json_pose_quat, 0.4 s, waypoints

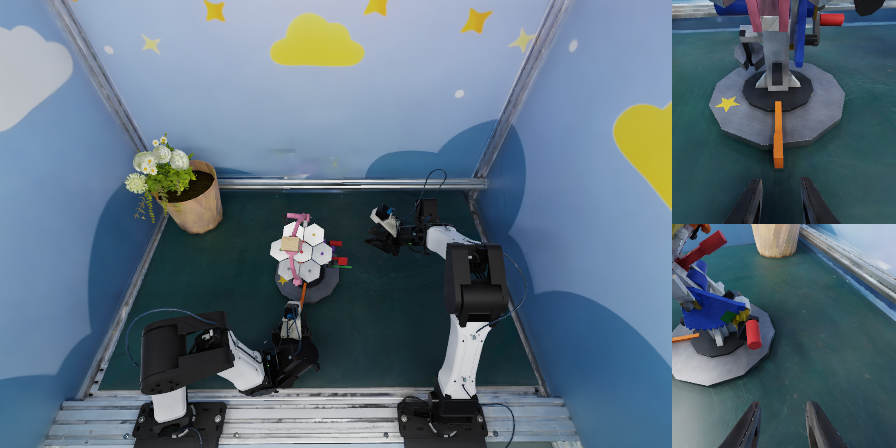R 460 -164 122, 31 84 -44, 94 -35 -1, 30. L 241 46 42, 94 -10 -34, -10 -99 1, 29. Camera -122 -54 889, 63 0 -77, 0 -100 0
{"right": {"position": [0.460, -0.164, 0.122], "rotation": [0.305, -0.697, -0.481, -0.435], "gripper": 0.030}, "left": {"position": [0.241, 0.046, 0.042], "rotation": [0.035, 0.817, -0.039, 0.574], "gripper": 0.029}}

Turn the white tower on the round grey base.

{"right": {"rotation": [0.304, -0.697, -0.482, -0.435]}, "left": {"position": [0.257, 0.044, 0.037], "rotation": [0.033, 0.818, -0.041, 0.572], "gripper": 0.028}}
